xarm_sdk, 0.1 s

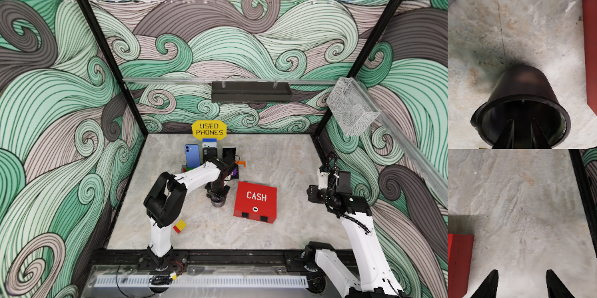R 235 -335 176, 56 -8 -82, -14 -99 0, 49. L 266 85 63, -3 2 -100, -50 -87 -1, 20. Camera -120 60 894, 64 0 -77, 0 -100 1
right.set_servo_cartesian([234.9, -335.0, 175.7, -180.0, -34.7, -8.0])
right.set_gripper_position(451)
left.set_servo_cartesian([265.5, 85.3, 63.5, -179.6, 1.9, -29.8])
left.set_gripper_position(185)

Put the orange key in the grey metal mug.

right.set_servo_cartesian([235.0, -335.0, 175.8, -180.0, -34.8, -8.0])
right.set_gripper_position(456)
left.set_servo_cartesian([258.2, 94.5, 120.6, -179.7, 2.7, -29.6])
left.set_gripper_position(186)
